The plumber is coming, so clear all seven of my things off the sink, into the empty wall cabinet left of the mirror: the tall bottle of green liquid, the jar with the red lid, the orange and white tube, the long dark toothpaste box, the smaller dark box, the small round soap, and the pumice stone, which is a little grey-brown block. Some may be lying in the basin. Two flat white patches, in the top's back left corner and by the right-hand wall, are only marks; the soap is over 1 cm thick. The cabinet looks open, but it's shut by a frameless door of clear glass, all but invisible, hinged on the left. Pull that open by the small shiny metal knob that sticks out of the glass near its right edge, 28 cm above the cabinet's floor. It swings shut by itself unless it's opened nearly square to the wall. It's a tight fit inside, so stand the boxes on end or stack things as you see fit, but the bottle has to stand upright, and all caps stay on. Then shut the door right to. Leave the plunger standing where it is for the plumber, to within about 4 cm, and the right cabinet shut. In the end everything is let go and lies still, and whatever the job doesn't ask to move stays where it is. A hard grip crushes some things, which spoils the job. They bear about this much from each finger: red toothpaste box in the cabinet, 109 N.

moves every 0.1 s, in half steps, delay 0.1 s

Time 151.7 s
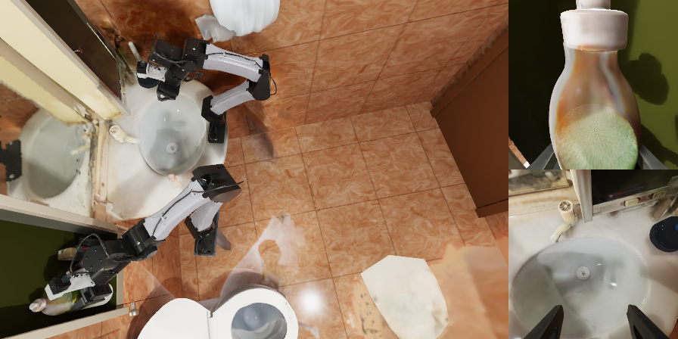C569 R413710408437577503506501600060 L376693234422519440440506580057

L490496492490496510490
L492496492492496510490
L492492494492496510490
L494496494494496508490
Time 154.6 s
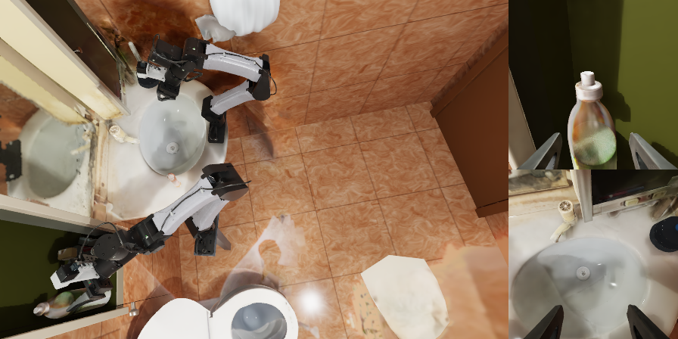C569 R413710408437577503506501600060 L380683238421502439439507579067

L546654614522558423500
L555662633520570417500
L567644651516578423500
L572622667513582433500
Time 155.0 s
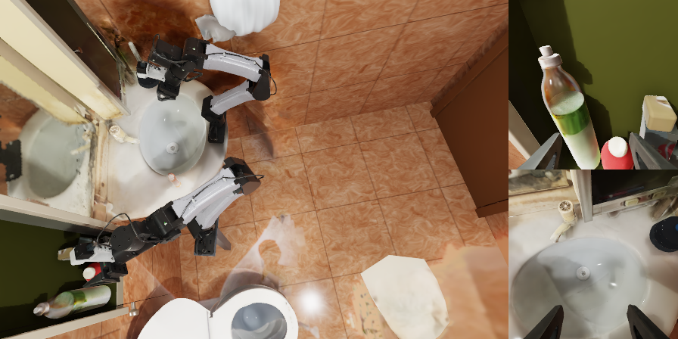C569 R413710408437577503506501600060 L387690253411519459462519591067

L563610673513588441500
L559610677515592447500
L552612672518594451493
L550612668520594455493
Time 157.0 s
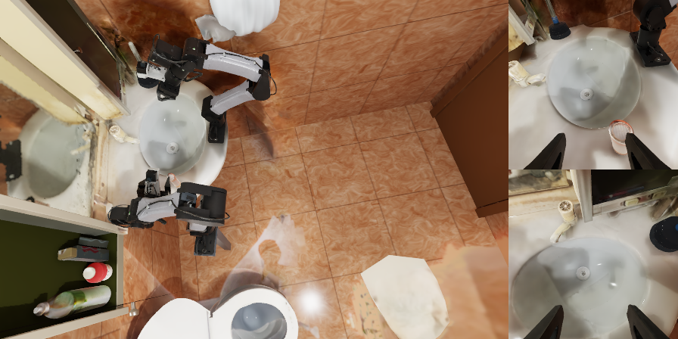C569 R413710408437577503506501600060 L413734334502543590598515490059

L556502507512502461500
L556500505512502459500
L556502505512500459500
L558500505512500457500
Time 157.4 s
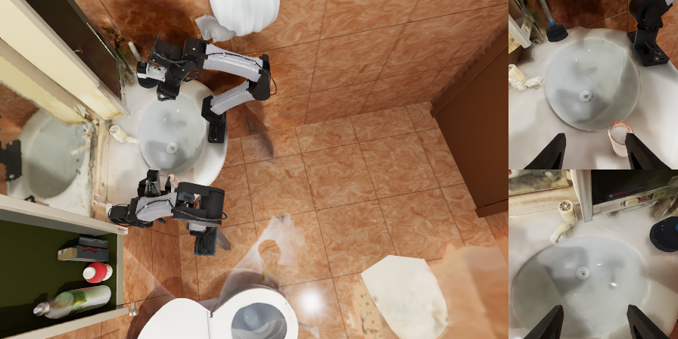C569 R413710408437577503506501600060 L414735334504542591598516488059

L554500503510500459500
L544496502506500464500
L538496500502500468500
L532498500501500472500
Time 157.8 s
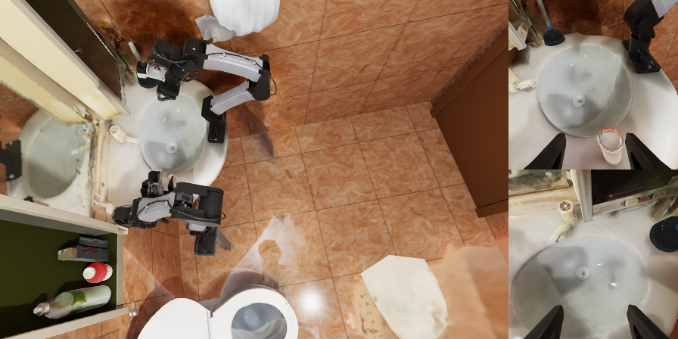C569 R413710408437577503506501600060 L417735335507537593599510489059

L528500499499500476500
L524500499499500480500
L518502497497500486500
L512500499498500490500
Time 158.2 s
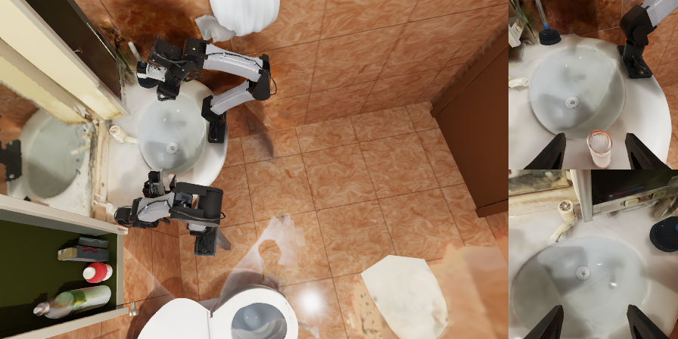C569 R413710408437577503506501600060 L420735335510535593599501489059

L506500500
hold
hold
hold
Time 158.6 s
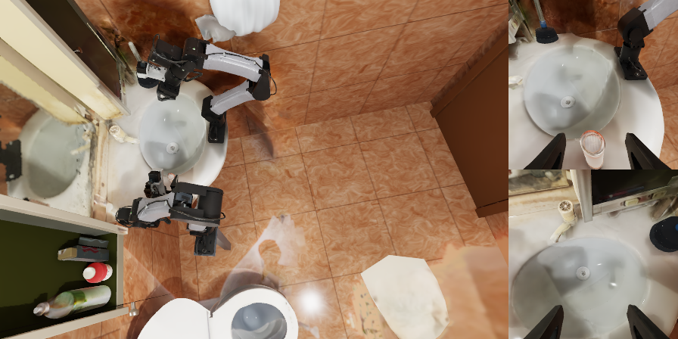C569 R413710408437577503506501600060 L421735335511535593599499489059

hold
L490512500498500506500
L482522503500498510500
L478538507501498512500
L476550509501498512500
L479554511501498512500
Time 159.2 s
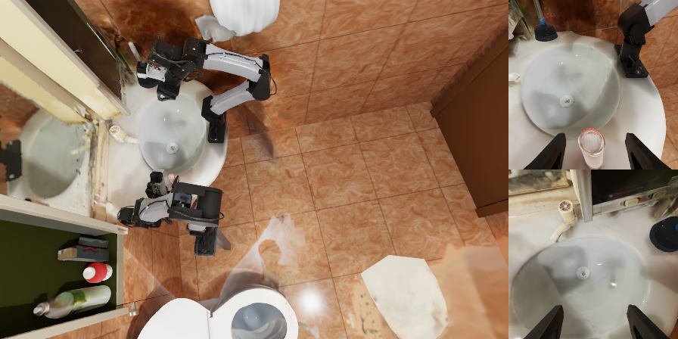C569 R413710408437577503506501600060 L421739336512536593599498488059

L478554509501498512500
L482546509500498510500
L484540507500498508500
L486528505500500508500
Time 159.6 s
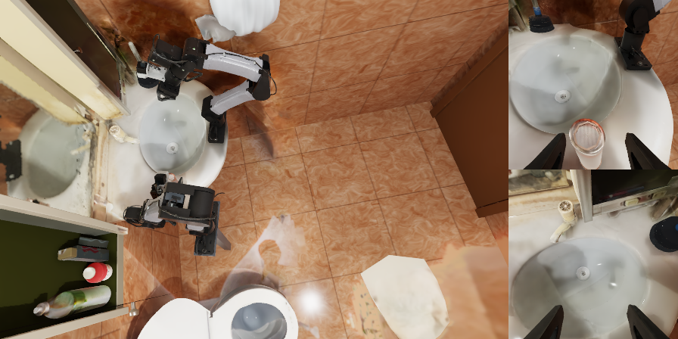C569 R413710408437577503506501600060 L422746337512536593599496488059

L486520505500500508500
L484512503500500508495
L486508503500500508495
L486504501500498508492
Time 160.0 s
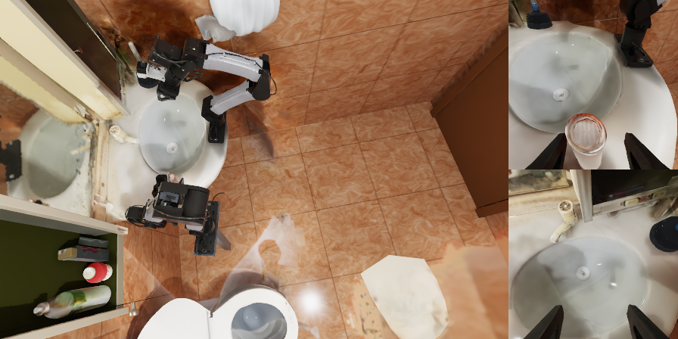C569 R413710408437577503506501600060 L422749337513536593599496488056

L486502501500498508492
L488502501500498508492
L488502501500500508492
L490502500500500508492
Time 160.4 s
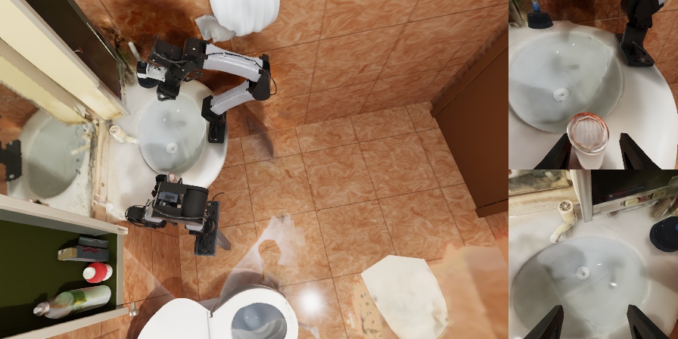C569 R413710408437577503506501600060 L422750337512536593599497488045

L492502500500500506492
L494502500500500504492
L498502500498500502492
L500502500498500500492
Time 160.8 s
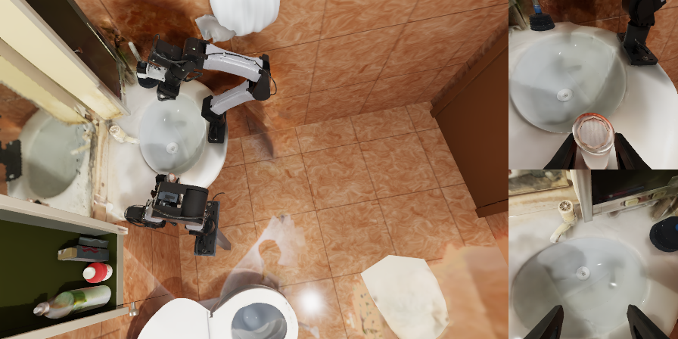C569 R413710408437577503506501600060 L421750337511535593599499488036

L500502500498500500492
L500502500498500498492
L500502500498500498492
L502502500498500498492
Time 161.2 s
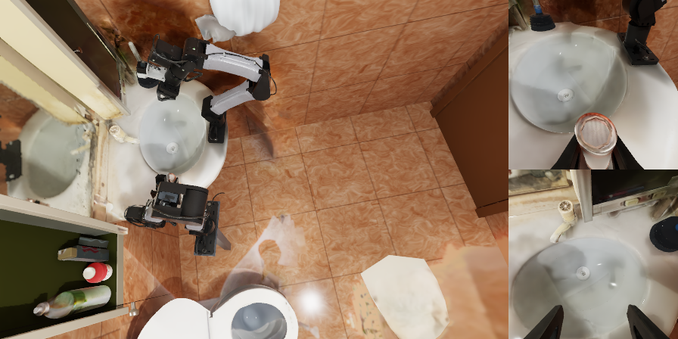C569 R413710408437577503506501600060 L421750337511535593599500488029

L502502500498500500495
L502502500500500500506
L508490498498498492500
L514480497497498486500
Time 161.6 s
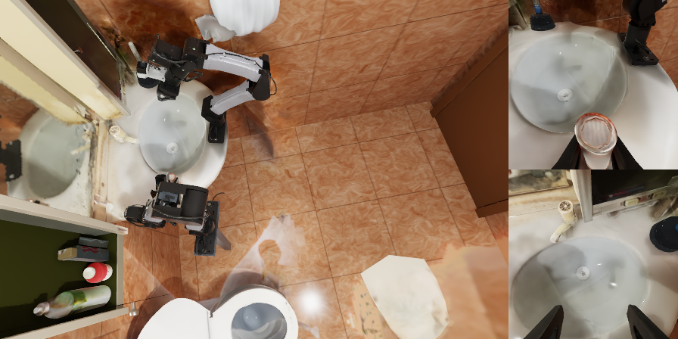C569 R413710408437577503506501600060 L421750338511536593599499489028

L511468483493484478500
L505458474493470474500
L480448451491446476500
L465448434489428475500
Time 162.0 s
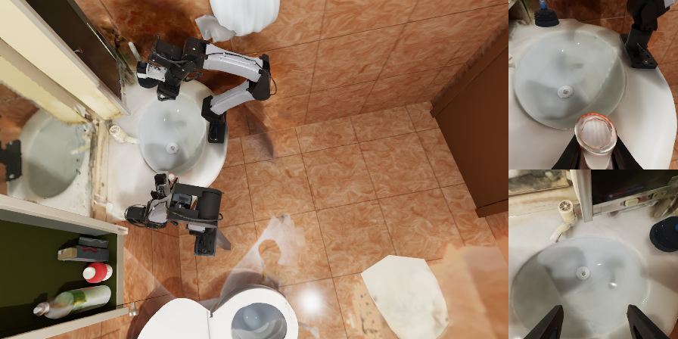C569 R413710408437577503506501600060 L420744334501539592600496501028

L452448416489416473500
L446448411491412472500
L439442401491408476500
L433428395489408485500
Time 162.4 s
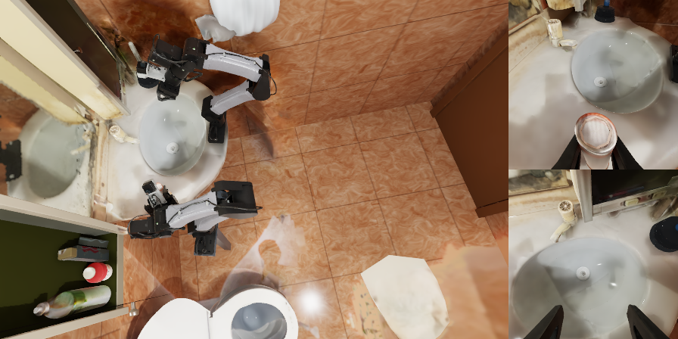C569 R413710408437577503506501600060 L411737321463546581589491546028

L438420387490406490500
L446418378492404492500
L454414370492402498500
L457408362492400504500
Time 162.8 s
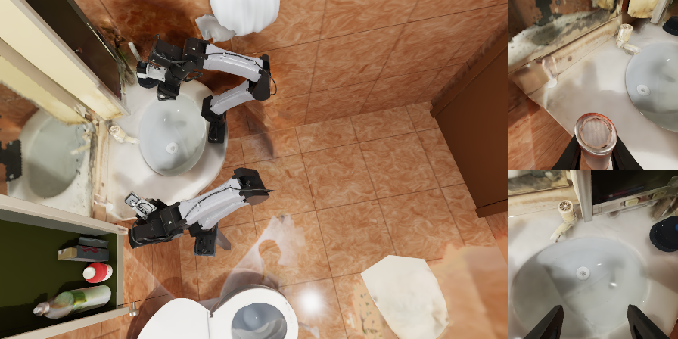C569 R413710408437577503506501600060 L402727306435551556562493578028

L457402364491406514500
L453396364489412521500
L444398377489426527500
L436400387489438531500
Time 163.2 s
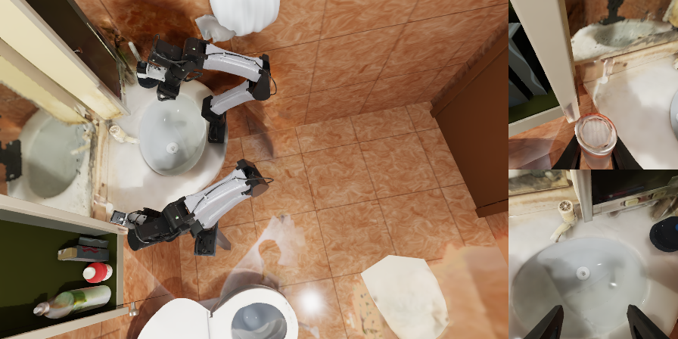C569 R413710408437577503506501600060 L397719289418553522522494597028

L440420411491456526500
L445432433491470522500
L460432452487480523500
L470430467485488523500
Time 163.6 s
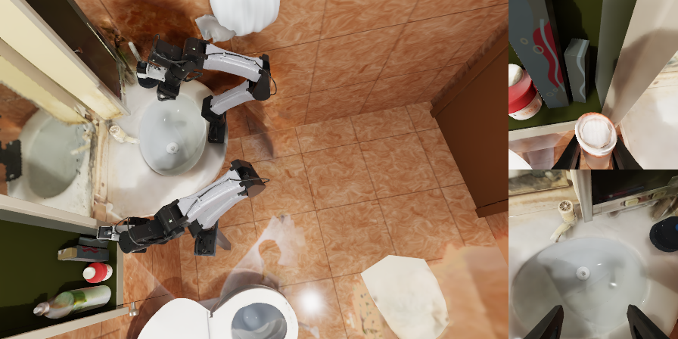C569 R413710408437577503506501600060 L391717279415553506502492600028

L477428475483492525500
L479430479483494523500
L481432481485496523500
L481432481485496523500
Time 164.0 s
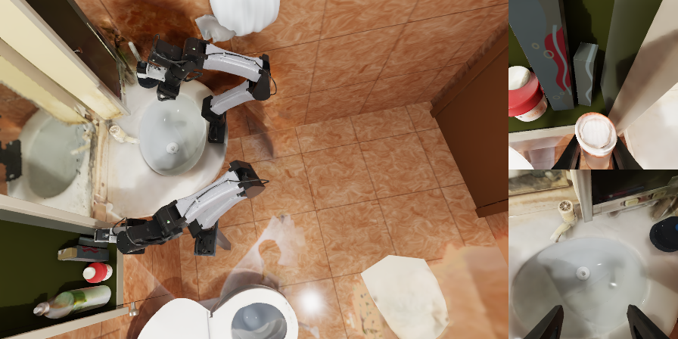C569 R413710408437577503506501600060 L390716277415552503499493600028

L483440483487496521500
L489460487491498514500
L494478490494498508500
L498490494
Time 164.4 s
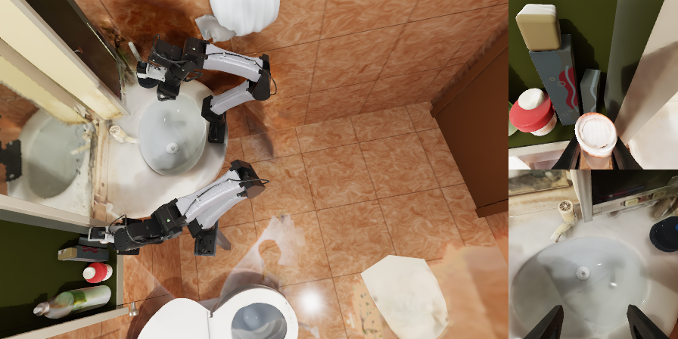C569 R413710408437577503506501600060 L388709276411545500499498600028

L500496498
hold
hold
hold
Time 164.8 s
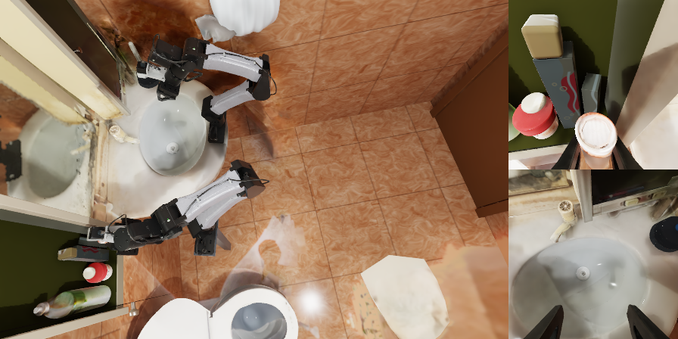C569 R413710408437577503506501600060 L388708276410544500499498600028

hold
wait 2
L496500492498498502500
L491500482494496506500
L485508471494490508500
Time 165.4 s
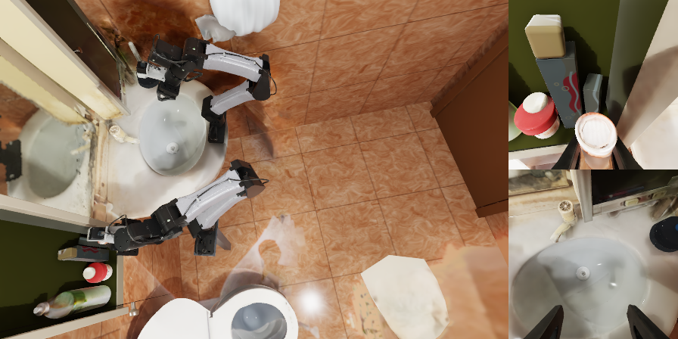C569 R413710408437577503506501600060 L387708274410543498498499600028

L480522463496486506500
L478544463500486502500
L478558465504484498500
L479556473504488496500
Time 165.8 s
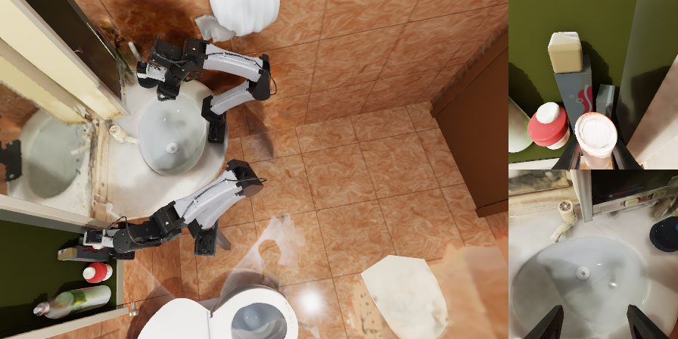C569 R413710408437577503506501600060 L385708271408539494494502600028

L479548483504490498500
L479540489504494498500
L482540495504496496500
L482536499504498496500
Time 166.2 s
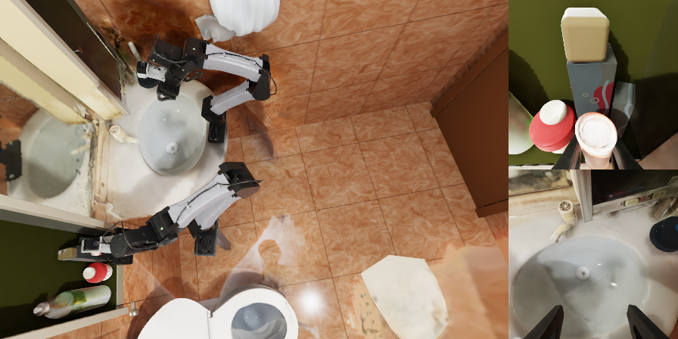C569 R413710408437577503506501600060 L381712267409540490489501599028

L484534501504498496500
L486536503506498496500
L488536503506498496500
L490540504506500496500
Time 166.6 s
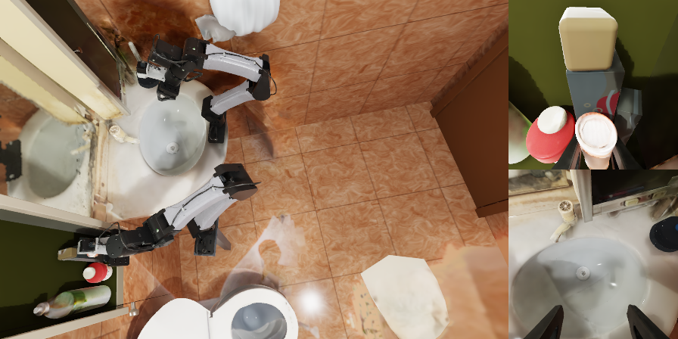C569 R413710408437577503506501600060 L379713266409539489489502599028

L492544504506500494500
L496550506506500492500
L500552510506500492500
L502548510506500492500
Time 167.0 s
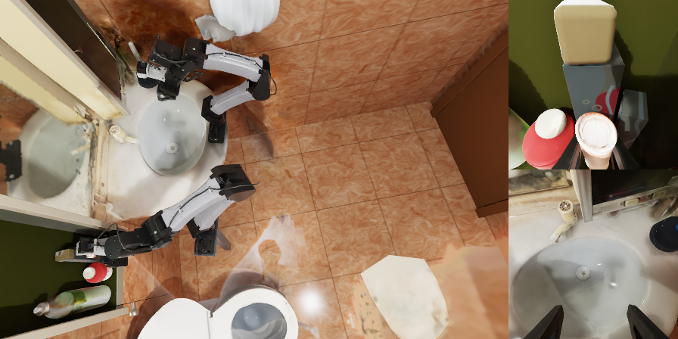C569 R413710408437577503506501600060 L377714266409539489489501599028

L502542510506500494500
L502536508506500494500
L502536508506500494500
L502536508506500494500
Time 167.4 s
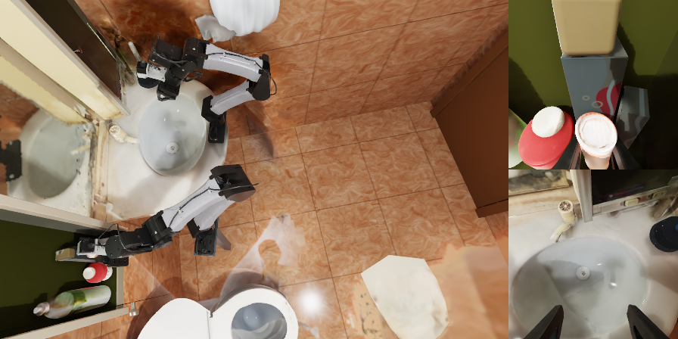C569 R413710408437577503506501600060 L377715266409540489489501599028

L502538508506500494500
L502532506506500494500
L502518504
L502508502
